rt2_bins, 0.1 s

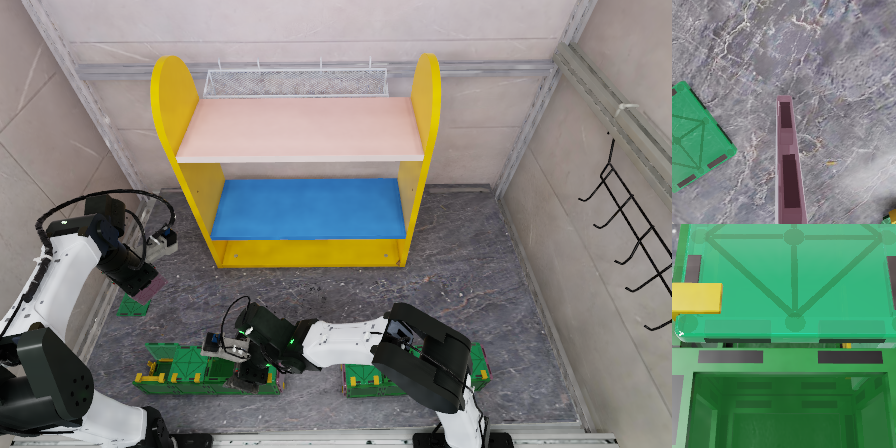R 159 176 77, 1 74 -68, 100 -1 0, 81. L 305 370 179, 21 4 -98, -59 -79 -16, 6. Camera -123 -52 888, 64 0 -77, -1 -100 -1

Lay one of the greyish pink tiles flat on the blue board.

0 128 128 128 128 128 128 70 141 107 134 133 119 110 255
